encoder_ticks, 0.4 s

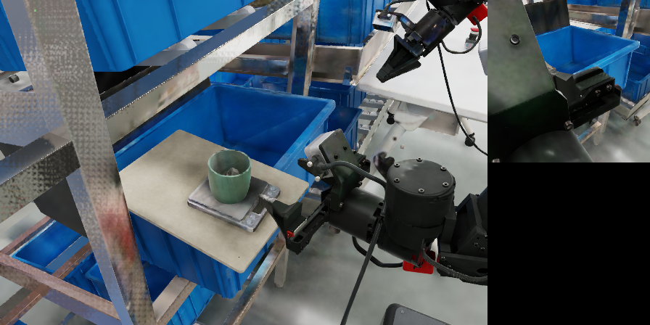R joints 8 75 46 -25 -23 24, 318 -135 257, 50 44 -75, 1 86 51, 47. L joints 12 90 12 69 24 0, 359 250 250, 97 -21 -12, 21 98 -7, 86. Camera 210 635 610, 38 -68 -62, -87 -49 0
2134,2906,2572,1768,1791,2323,47,2185,3070,2181,2838,2324,2046,86

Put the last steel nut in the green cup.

2134,2906,2572,1768,1791,2323,47,2192,3054,2173,2827,2330,2050,87
